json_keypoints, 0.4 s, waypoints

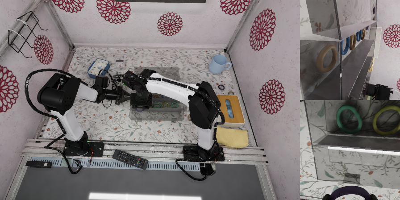R 194 24 107, -2 14 -99, 3 -99 -14, 37. L 292 81 54, 11 -94 -33, 3 -33 95, 0. Camera -178 -43 831, 50 2 -86, 3 -100 0
{"right": {"points": [196.8, 6.8, 225.3, 193.4, 52.1, 110.6, 195.1, -4.8, 102.5]}, "left": {"points": [278.3, 194.0, 93.2, 291.9, 78.1, 63.5, 291.4, 84.6, 44.6]}}

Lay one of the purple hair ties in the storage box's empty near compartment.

{"right": {"points": [197.3, 14.5, 204.4, 195.5, 54.5, 88.9, 196.4, 7.9, 82.3]}, "left": {"points": [276.6, 195.0, 88.2, 290.5, 80.2, 54.8, 289.5, 87.2, 36.1]}}
